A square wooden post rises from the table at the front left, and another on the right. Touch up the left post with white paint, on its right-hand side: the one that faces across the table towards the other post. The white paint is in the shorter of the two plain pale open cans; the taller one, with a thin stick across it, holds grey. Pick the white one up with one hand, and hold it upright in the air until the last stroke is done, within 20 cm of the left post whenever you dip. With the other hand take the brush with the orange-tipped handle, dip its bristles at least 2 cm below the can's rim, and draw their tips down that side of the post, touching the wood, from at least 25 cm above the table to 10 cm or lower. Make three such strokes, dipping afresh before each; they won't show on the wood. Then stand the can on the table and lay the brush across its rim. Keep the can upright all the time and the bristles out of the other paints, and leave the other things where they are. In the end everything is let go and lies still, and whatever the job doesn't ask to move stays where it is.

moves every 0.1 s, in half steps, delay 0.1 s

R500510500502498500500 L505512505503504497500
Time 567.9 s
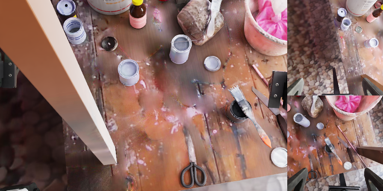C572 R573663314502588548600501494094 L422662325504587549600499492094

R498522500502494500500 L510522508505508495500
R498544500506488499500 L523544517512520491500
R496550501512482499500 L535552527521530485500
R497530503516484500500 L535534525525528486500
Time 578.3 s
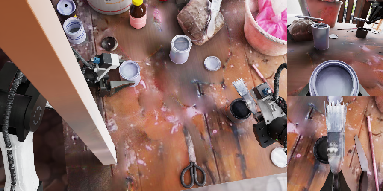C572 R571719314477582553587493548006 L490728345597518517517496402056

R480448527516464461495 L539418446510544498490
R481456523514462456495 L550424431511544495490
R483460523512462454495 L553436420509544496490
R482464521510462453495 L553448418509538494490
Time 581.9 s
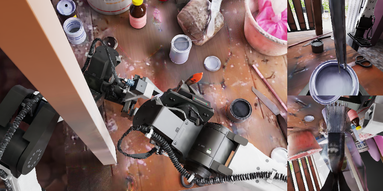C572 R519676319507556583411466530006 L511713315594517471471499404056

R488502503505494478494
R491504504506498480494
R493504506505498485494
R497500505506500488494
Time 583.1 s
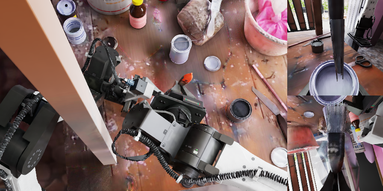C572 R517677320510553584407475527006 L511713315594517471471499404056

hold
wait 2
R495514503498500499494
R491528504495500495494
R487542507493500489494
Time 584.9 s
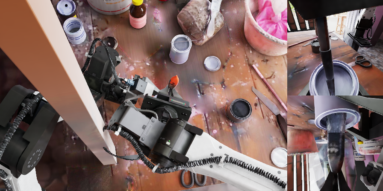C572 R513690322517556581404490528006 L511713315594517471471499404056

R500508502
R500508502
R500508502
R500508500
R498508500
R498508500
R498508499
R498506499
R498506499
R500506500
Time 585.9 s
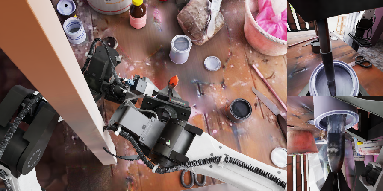C572 R513690322517557580404489527006 L511713315594517471471499404056

R500504500
R502504500
R502504500
R502504500
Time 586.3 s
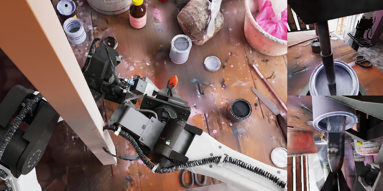C572 R512691322516557580404489527006 L511713315594517471471499404056

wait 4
R503486497502500501494
R505474497503500505494
R515442492509500514494
R522410489514500524494
R529390477517500537494
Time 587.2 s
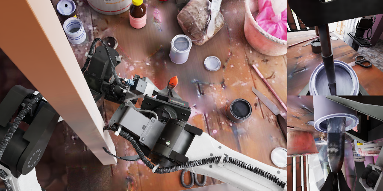C572 R513690321516557580404489527006 L511713315594517471471499404056

R532380468519500547494
R527402459517498554494
R518428453514496558494
R504446448511494563494
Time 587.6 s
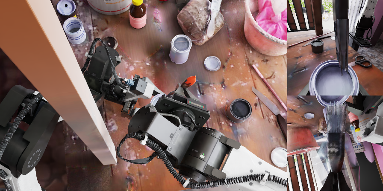C572 R518677317506553585408470525006 L511713315594517471471499404056

R495448450510492568494
R489444453509492574494
R488442456509492576494
R484442459507492576494
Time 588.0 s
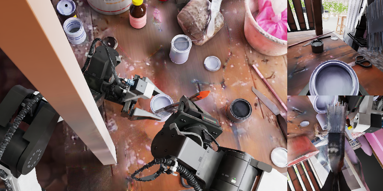C572 R520675310490550586416449520006 L511713315594517471471499404056

R478442460508490578494
R475444463508490578494
R473444463506488579494
R472440468506486581494
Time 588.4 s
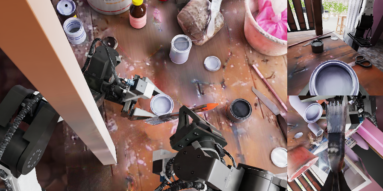C572 R519673304474544586432429516006 L511713315594517471471499404056

R470438468507484583494
R468438470505484583494
R464436469505482583494
R461434472505480583494
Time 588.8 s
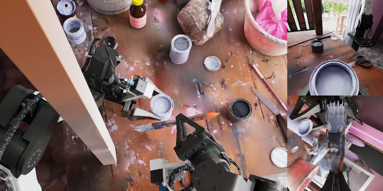C572 R516673300459534584451413511006 L511713315594517471471499404056

R461434474505478583494
R455432475505480575494
R456428477505484567494
R463424482505488556494
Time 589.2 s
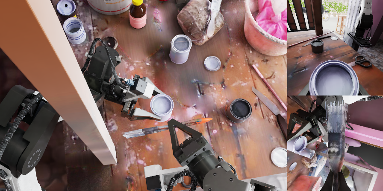C572 R511674298447523581472404509006 L511713315594517471471499404056

R466436485504490542494
R471448488501494533494
R473454488500494527494
R474454487502494526494
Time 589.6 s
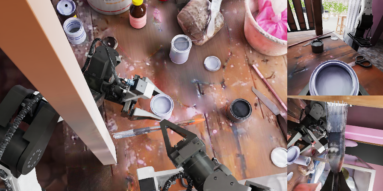C572 R507672296442516580482402507006 L511713315594517471471499404056

R479446490502496526494
R479442490502496528494
R480442492502498526494
R482438494502498528494
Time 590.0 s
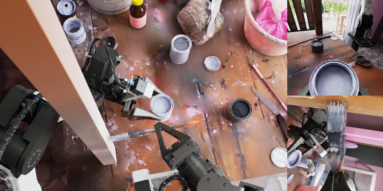C572 R505673296442517579481402507006 L511713315594517471471499404056

R484438491502496528494
R484434491502496528494
R483434490502494528494
R483434490502494528494
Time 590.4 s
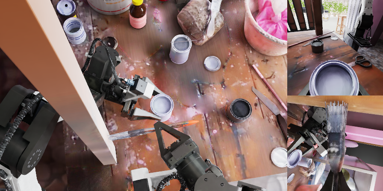C572 R505674296443517580481402507006 L511713315594517471471499404056

R483434490502494528494
R486434491502494528494
R485440489502494526494
R485448489502492524494
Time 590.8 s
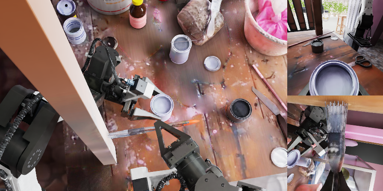C572 R505672297444515581483402507006 L511713315594517471471499404056

R485452489501492522495
R485456487501490520495
R485456487503490520495
R485450487503490520495
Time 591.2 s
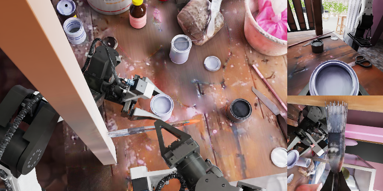C572 R505671297444515582484401507006 L511713315594517471471499404056

R485442489503490520495
R487432489502490518495
R487426489502490516495
R488434484501488514495
R488444484501486512495
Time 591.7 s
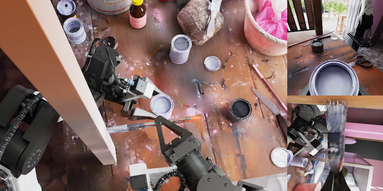C572 R505665298445512583488401507006 L511713315594517471471499404056

R488460482500486508495
R488472482499484506494
R488476482499486506495
R488476482500486508495
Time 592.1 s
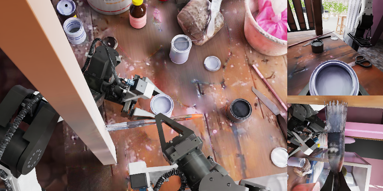C572 R505662298446511583490401506006 L511713315594517471471499404056

R488476482500486508494
R488476482500486508495
R488478482500486508495
R488478482500486508495
R487486478501484504495
R488494476504484501495
R488520474507484494494
R487546472510484489494
R487576472507484488495
R488602474506484482494
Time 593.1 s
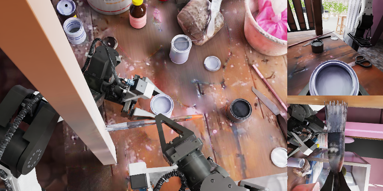C572 R505663297445508583492400504006 L511713315594517471471499404056

R486598476503486479495
R487616480500486473494
R486630485498488472494
R486634485497488468494
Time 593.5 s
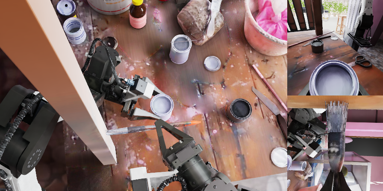C572 R505668296444503583498400502006 L511713315594517471471499404056

R488646482496488464494
R489650480496486464494
R489638478496484464494
R491642478496484464494
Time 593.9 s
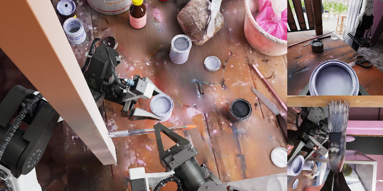C572 R505681297446505584497400504006 L511713315594517471471499404056

R490638476496482466494
R490628476497482468494
R490632476496482466494
R490624474497480470494
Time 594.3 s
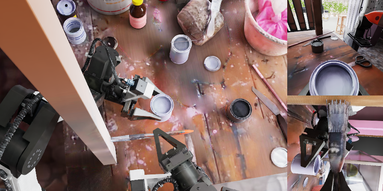C572 R505694297448508585494400505006 L511713315594517471471499404056

R492616473498480472494
R491608471497478470494
R491590471498480474494
R492580473498480476494
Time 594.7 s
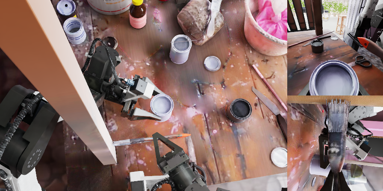C572 R505705297448510585491401507006 L511713315594517471471499404056

R494580473496480474494
R493574471496478472494
R493570471496478472494
R493572471497478470494
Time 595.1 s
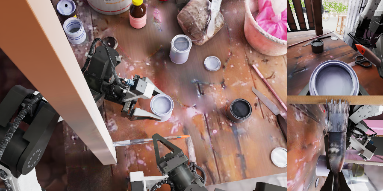C572 R504709297449509585494400506006 L511713315594517471471499404056

R493576471497478468494
R493580471494478466494
R493580471494478464494
R493574471496478464494
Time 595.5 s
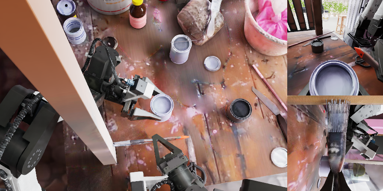C572 R504711297449507586496400506006 L511713315594517471471499404056

R495572470495478462494
R495570470495478462494
R495570470495478460494
R495570470495478460494
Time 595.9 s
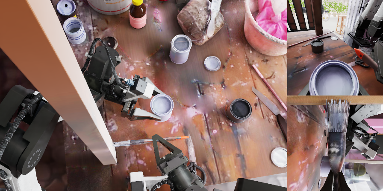C572 R504712297449507586497400506006 L511713315594517471471499404056

R495570470495478460494
R495570470495478460494
R495570470495478460494
R495570470495478460494
R495570470495478460494
R495570470495478460494
R495570470495478460494
R495576468494478456494
R497582468493478452494
R497586468493478450494
R498592466492478446494
R498598464491478443494
R498600464493478442494
R498592466494478446494
R497586468493478450494
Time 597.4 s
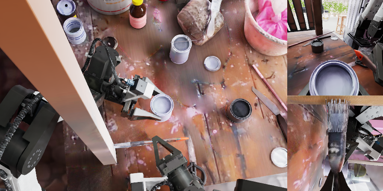C572 R505714297449510586492401507006 L511713315594517471471499404056

R497582468493478452494
R497578468493478454494
R497576470493478454494
R497574468494478456494
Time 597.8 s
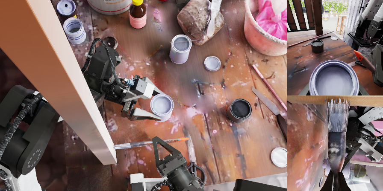C572 R505715297449511585490401507006 L511713315594517471471499404056

R497574470494478456494
R497572470494478456494
R497572470494478456494
R497572470494478458494
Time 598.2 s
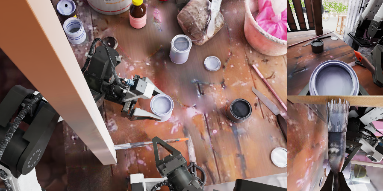C572 R505715297449512585489401508006 L511713315594517471471499404056

R497570470494478458494
R497570470494478458494
R497570470494478458494
R505566470494478458494
R514560472494478458494
R533540474493480452494
R551514480494484448494
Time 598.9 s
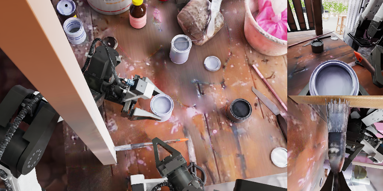C572 R505717296448515584486401508006 L511713315594517471471499404056

R568472492494492440494
R584458509496504429494
R592468524494512411494
R593478538491518397494
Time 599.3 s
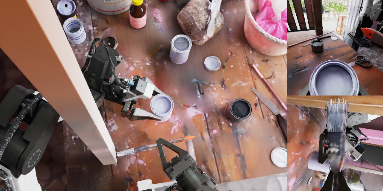C572 R507700294442516580481402505006 L511713315594517471471499404056

R595480548488520388494
R599466553488520386494
R596458558488520388495
R593466556487520390494
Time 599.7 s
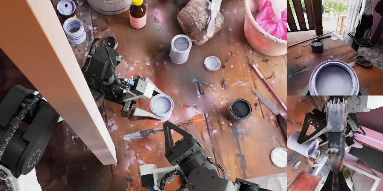C572 R511684301454530584457410509006 L511713315594517471471499404056

R582492551487518392494
R571524549485518391494
R562544547485520393494
R560540546488520402494
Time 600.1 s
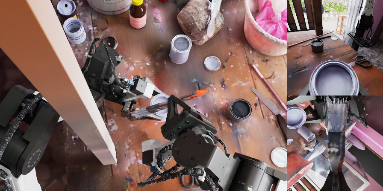C572 R512670310471544585432428513006 L511713315594517471471499404056

R561536533491518418494
R562540527493518428494
R558542521495516433494
R552542521496516437494
